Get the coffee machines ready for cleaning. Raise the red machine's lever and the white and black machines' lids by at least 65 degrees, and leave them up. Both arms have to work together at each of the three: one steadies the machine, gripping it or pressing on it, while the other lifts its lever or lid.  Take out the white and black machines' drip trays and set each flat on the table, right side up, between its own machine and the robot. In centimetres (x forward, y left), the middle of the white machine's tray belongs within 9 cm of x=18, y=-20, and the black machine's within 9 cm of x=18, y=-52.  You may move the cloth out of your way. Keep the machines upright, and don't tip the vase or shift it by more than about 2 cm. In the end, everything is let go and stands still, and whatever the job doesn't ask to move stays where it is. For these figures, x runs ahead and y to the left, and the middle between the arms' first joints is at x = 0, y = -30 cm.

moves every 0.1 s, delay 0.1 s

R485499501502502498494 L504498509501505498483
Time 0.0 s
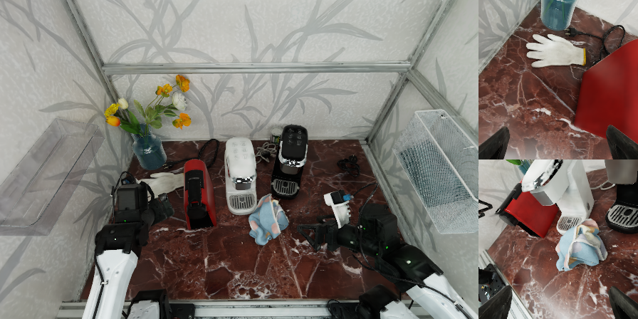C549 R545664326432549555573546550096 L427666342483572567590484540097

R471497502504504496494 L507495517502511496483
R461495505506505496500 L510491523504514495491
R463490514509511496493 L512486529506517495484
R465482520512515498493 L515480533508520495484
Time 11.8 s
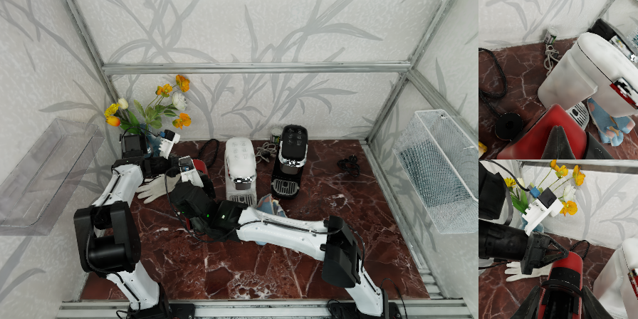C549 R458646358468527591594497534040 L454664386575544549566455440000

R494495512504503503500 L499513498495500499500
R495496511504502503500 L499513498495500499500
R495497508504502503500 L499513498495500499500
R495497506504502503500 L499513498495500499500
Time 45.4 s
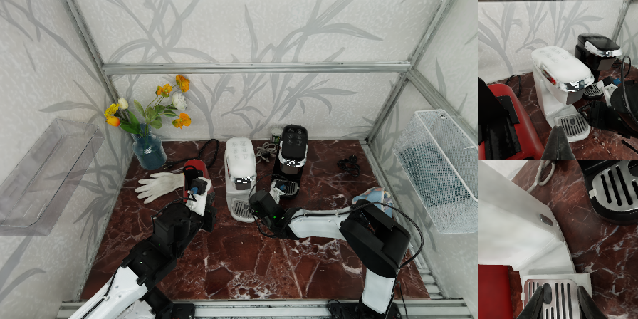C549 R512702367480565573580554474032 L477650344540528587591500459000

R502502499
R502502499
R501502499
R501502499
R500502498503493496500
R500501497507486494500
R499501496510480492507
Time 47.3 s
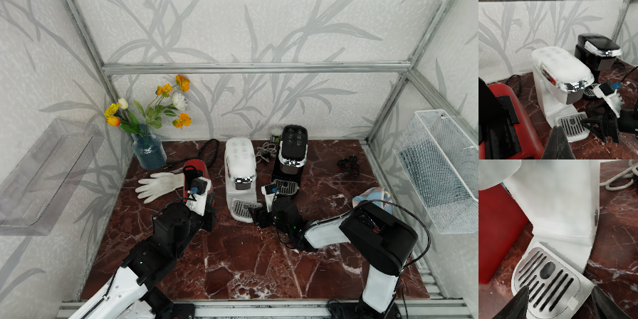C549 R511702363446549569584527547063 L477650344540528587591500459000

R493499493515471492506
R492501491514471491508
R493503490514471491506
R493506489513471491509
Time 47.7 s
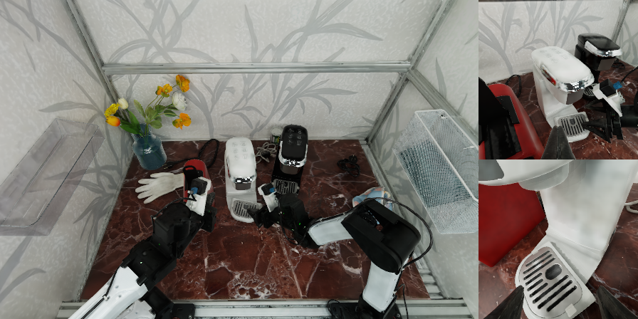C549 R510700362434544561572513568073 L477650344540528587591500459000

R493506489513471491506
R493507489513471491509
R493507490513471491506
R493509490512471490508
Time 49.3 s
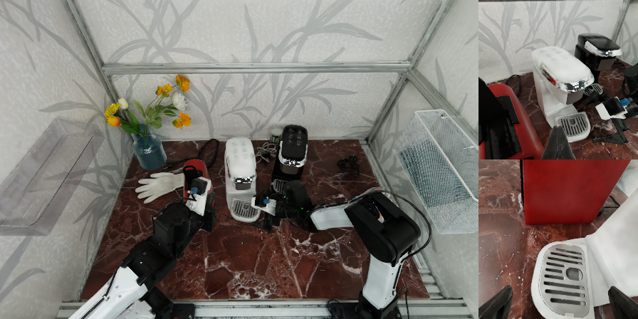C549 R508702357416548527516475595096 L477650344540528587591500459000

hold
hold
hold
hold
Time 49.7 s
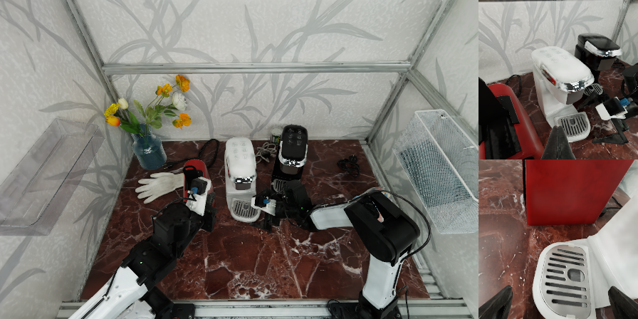C549 R508702357416547526515475596096 L477650344540528587591500459000

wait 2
R492503505501499499500
R484506509503497498500
R485505508503497498500
R492504503502498498500
R496502496
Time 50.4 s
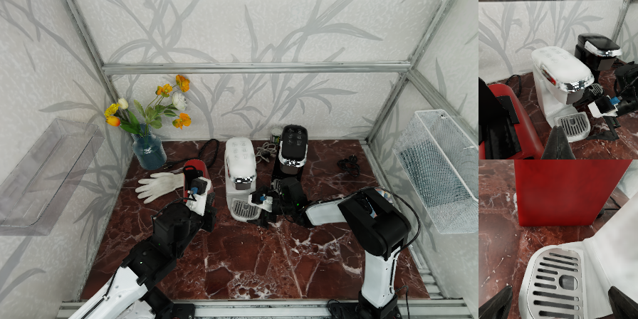C549 R505703361416547526514473595096 L477650344540528587591500459000

R497502495
R497509496
R497516497
R498517498
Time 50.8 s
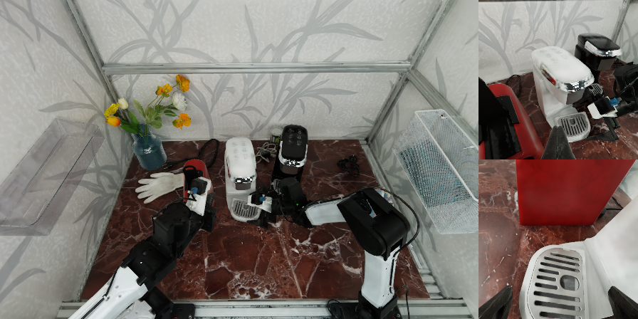C549 R505704361416548525513473595096 L477650344540528587591500459000

R499512502500501500500
R499504505500501501500
R500501508499502502500
R500501510498503502500
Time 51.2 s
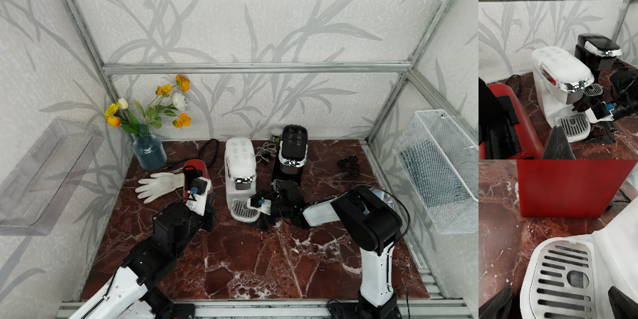C549 R505709361417550524513475596096 L477650344540528587591500459000

R499503506495504503500
R500505504491506504500
R500504503491506504500
R500505503490507505500
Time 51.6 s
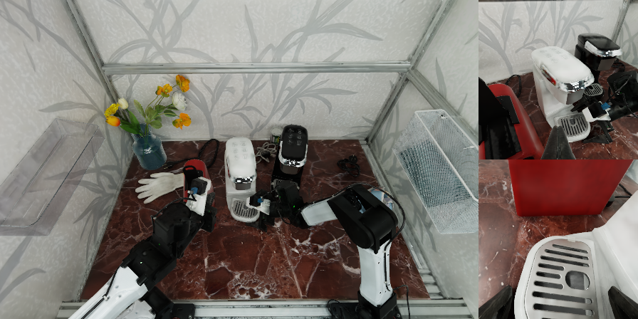C549 R504711361417550524515480597096 L477650344540528587591500459000

R500505503489508505500
R501505502489507505500
R501504501492505503500
R502503501495504502500
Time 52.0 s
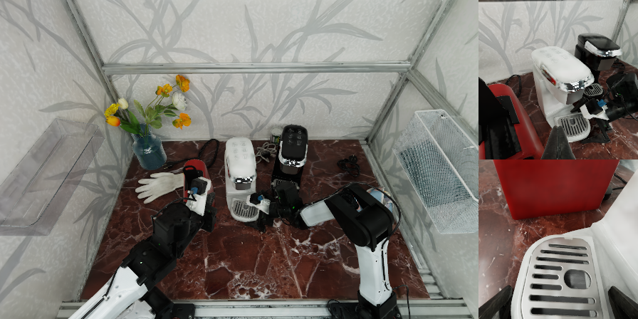C549 R504712362416549524521489597096 L477650344540528587591500459000

R502502501497502501500
R502502501498502501500
R502501501498502501494
R502501501498502501494
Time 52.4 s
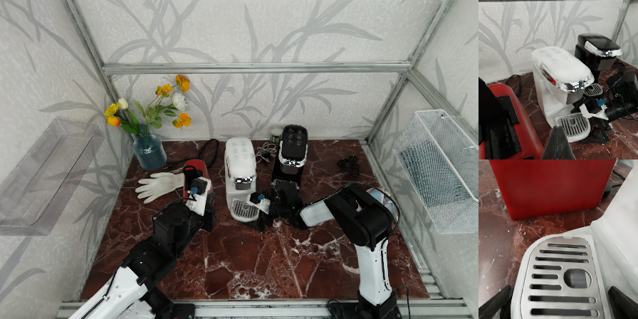C549 R504712362416549524523491597095 L477650344540528587591500459000

R502501500499501501488
R502502500499501501488
R502502499499501500488
R502502498499500500488
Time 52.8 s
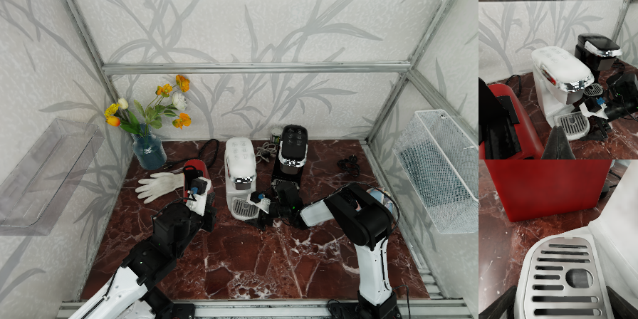C549 R504712363416548525524492597084 L477650344540528587591500459000

R501502498499500500494
R501502498499500499494
R501502498499500499494
R501502498499500499504
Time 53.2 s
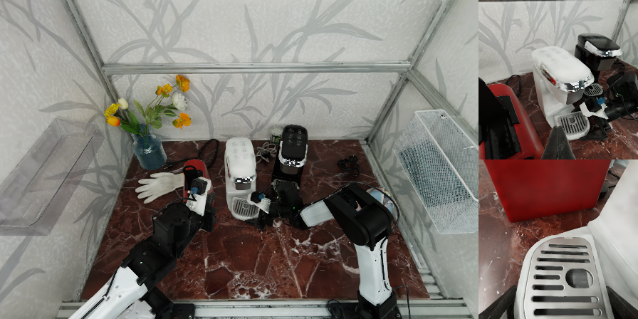C549 R504712363416548525524492597084 L477650344540528587591500459000

R501502498
R501502498
R501502498
R501502498
R501502498
R501502498
R501502498
R501502498
R501502498
R501502498
R501502498
R505494492
R509486485
R511479478
R508472477501499501500
R498471474503497503500
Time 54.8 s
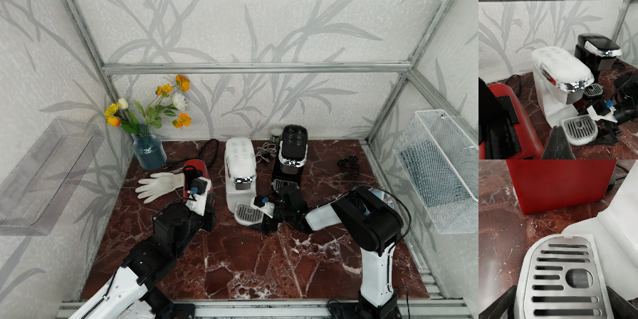C549 R508711355417552523524496597084 L477650344540528587591500459000

R489471472505496505500
R483473479507495506500
R479473478508495507500
R478472478509495507500
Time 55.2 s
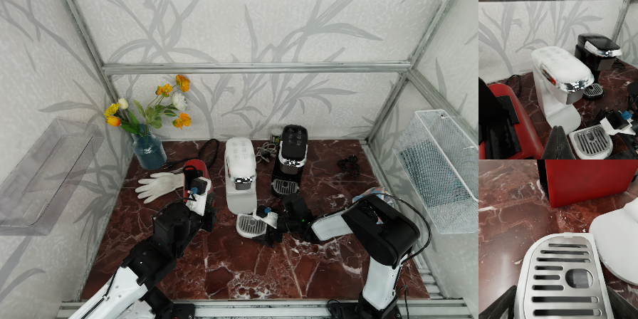C549 R509711343418555517520501598084 L477650344540528587591500459000

R480469484510496508500
R476466483511495510500
R476466482511496511500
R477467485511496511500
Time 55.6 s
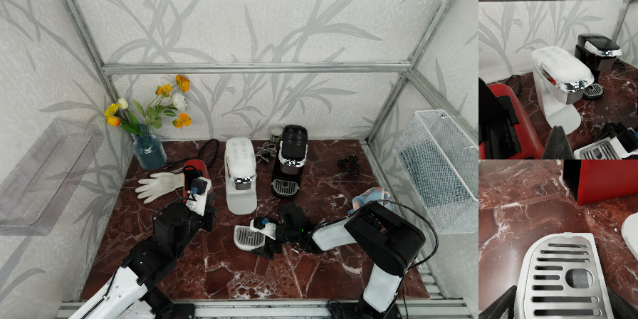C549 R507711332419557511515502599084 L477650344540528587591500459000

R477474489510497511500
R478481497511498512500
R479488503511499512500
R481495507510499511500
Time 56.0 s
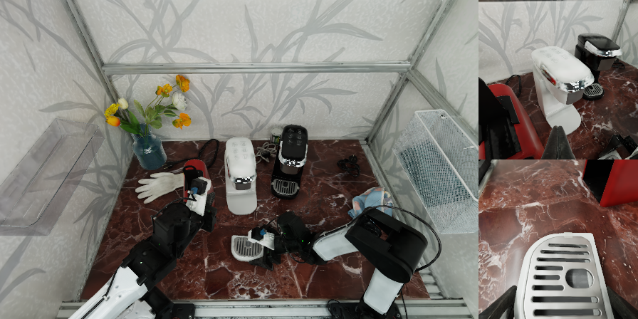C549 R505712324418556509511502599084 L477650344540528587591500459000

R483498511509500510500
R486503510508500508500
R489502508506500506500
R493502506505501503500
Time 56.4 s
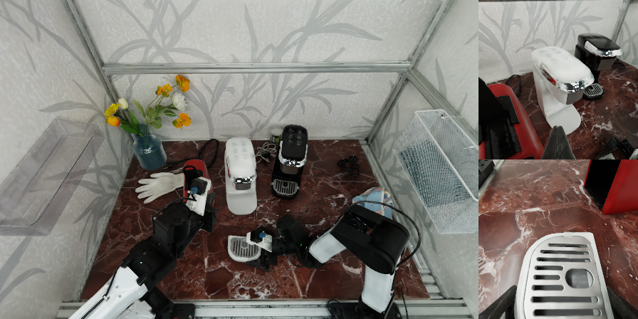C549 R502713325413549510510498599084 L477650344540528587591500459000

R496503505504501501500
R496503504504501500500
R496503504504501500514
R497503504503501500513
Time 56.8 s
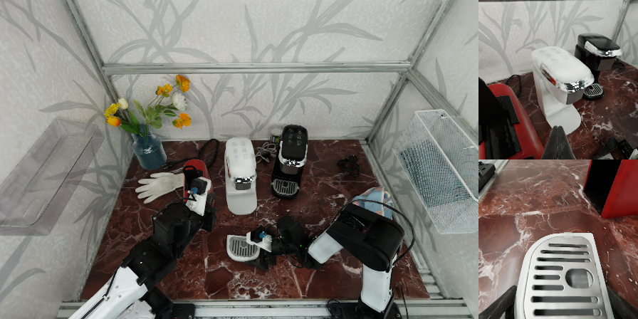C549 R502713325412547510510497599086 L477650344540528587591500459000

R497503504503501499509
R498504501
R499504501
R500504501
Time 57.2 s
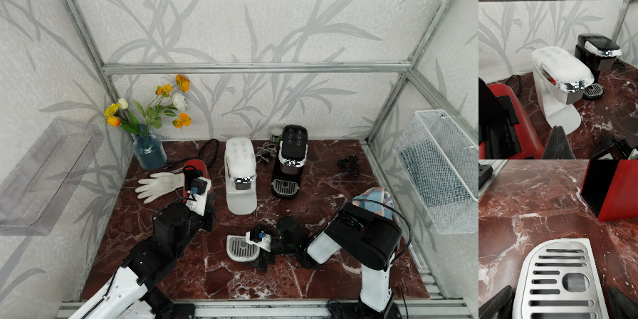C549 R501713326412546512511495599096 L477650344540528587591500459000

R501495501
R501486501
R501477501
R502469500
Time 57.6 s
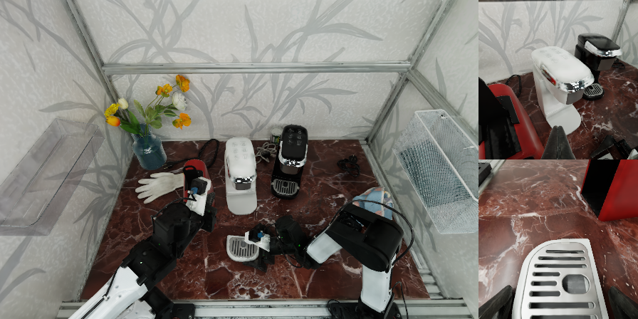C549 R501713326414549512512495599096 L477650344540528587591500459000

R499460501501499503500
R495451502502498506500
R492455504503498508500
R490462505504498509500
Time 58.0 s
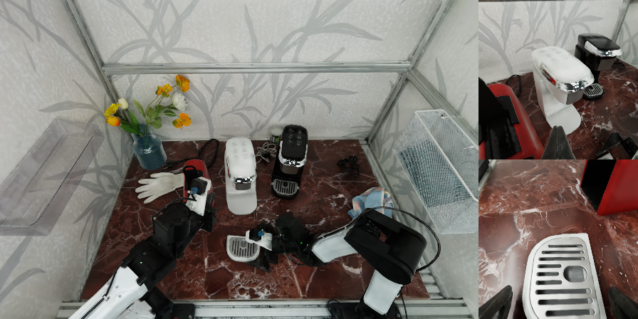C549 R503709325417555512513497599096 L477650344540528587591500459000

R491470504504498509500
R491471504504498509500
R490469505504498510500
R489469505505498510500
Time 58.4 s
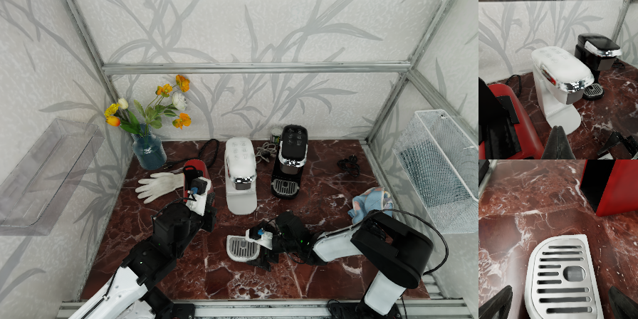C549 R504708325418556512513497599096 L477650344540528587591500459000

R489470505504498510500
R491475504503498509500
R494484502502498506500
R497493501500499503500
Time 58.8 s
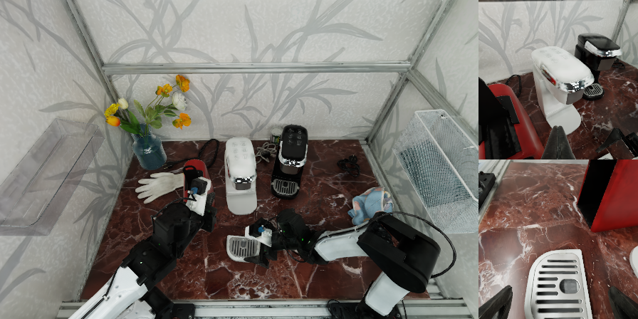C549 R501702326414550513511494599096 L477650344540528587591500459000

R499498500
hold
hold
hold
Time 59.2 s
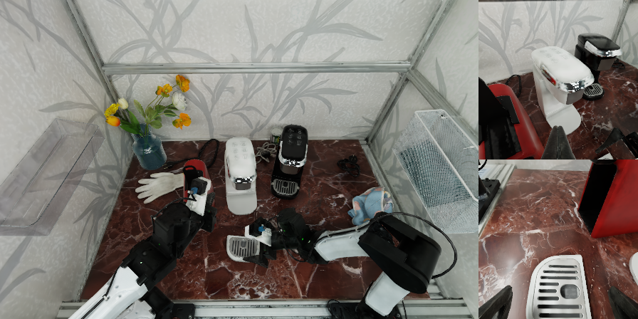C549 R500700326413548512510494599096 L477650344540528587591500459000

hold
R500500516500505501460
R500499531499509503460
R500499543499512504471
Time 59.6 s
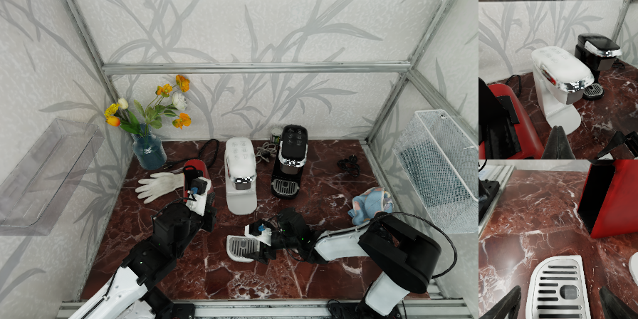C549 R500699327412547513512495599067 L477650344540528587591500459000

R504504549498514504460 L509505500502495499500
R506507547497513503461 L517511501505490499500
R507507543497512502480 L520513502507487498500
R510507543498511502489 L518517508509481497500
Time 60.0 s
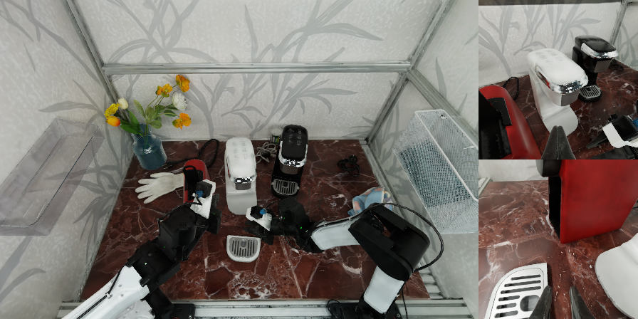C549 R501698342412542524524496597016 L482652342539526588591501459000

R513508543498510502491 L514511513512477495500
R514511535498508501500 L510502511512479493500
R516512534497506501496 L511499515514478492500
R518513533497505501500 L512497517515476490500
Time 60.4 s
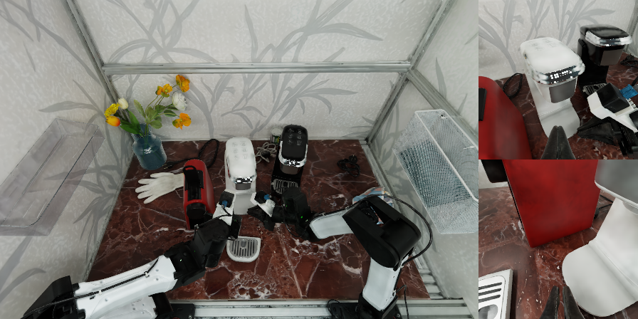C549 R504697355414539533535498594001 L491662345525522594596507472000

R515512527498503500500 L511497514513480491500
R515515527498503500500 L513498515513480492500
R513516526498502500500 L517490519516480490500
R511517522497502499500 L516490516514483491500
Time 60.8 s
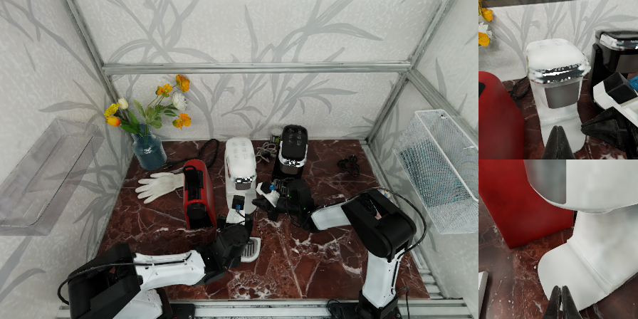C549 R509698365415537537539499592000 L496667350508512599599508491000

R504520517498502499500 L508490508510489493500
R494522511 L498483500507493493500
R489526508498499498500 L498483499505496494500
R489527506497500498500 L500490498503498497500
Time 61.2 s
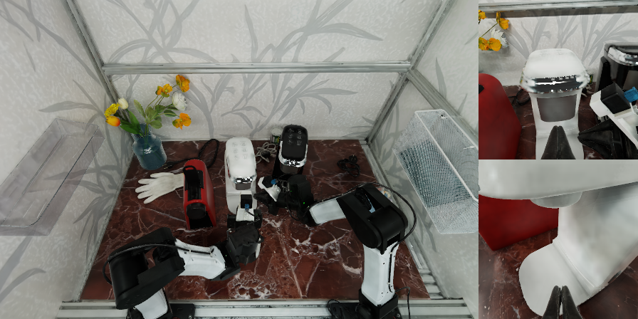C549 R510700372415536539541499591000 L499667354498503600600503502000

R492526502 L501494498
R495525499 L502497498
R499526499 L502498499
R501525499 L502500499
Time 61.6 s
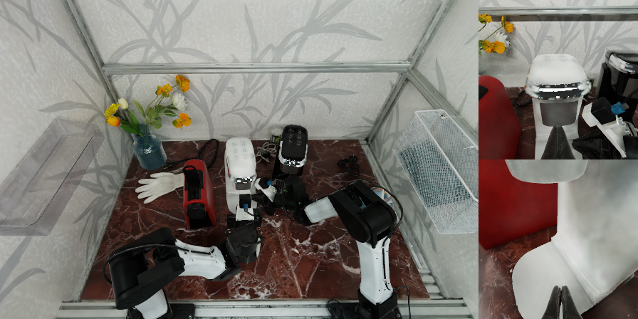C549 R507704373415537538541500591000 L499665354497501600600500503000

R501525499
R501524499
R502523498
R502523498
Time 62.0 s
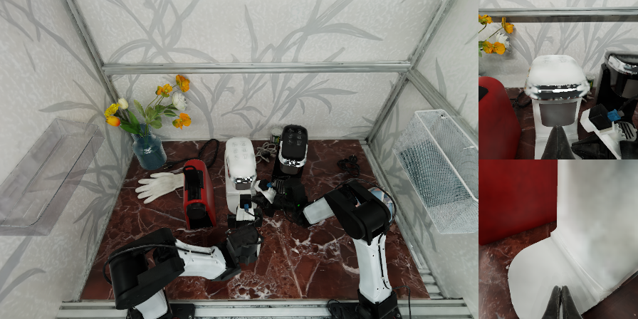C549 R507708373415536538541500591000 L499664353497501600600501503000

R502523498
R503524498498501498500
R503522497498501498500
R502518497498501498500
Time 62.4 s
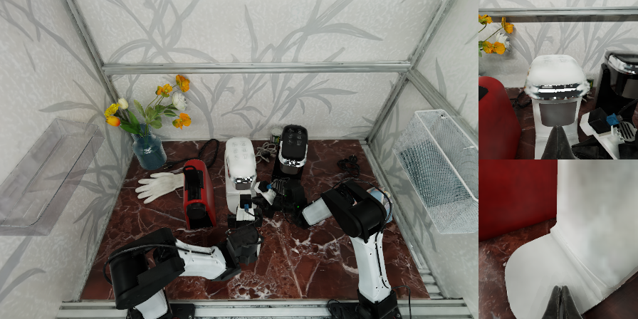C549 R507710373415536538541500591000 L499665354497501600600501503000

R503516497498501498500
R503516497498501497500
R503517497497501497500
R503517497497501497500
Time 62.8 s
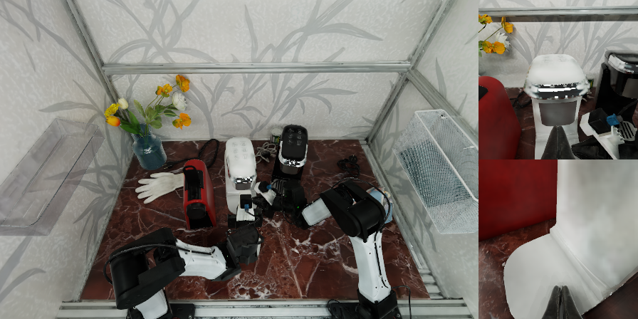C549 R507710374415535538541499591000 L499665354497501600600501503000

R503516497497501497500
R503513497498501498500
R503513497497501497500
R503513496497501497500
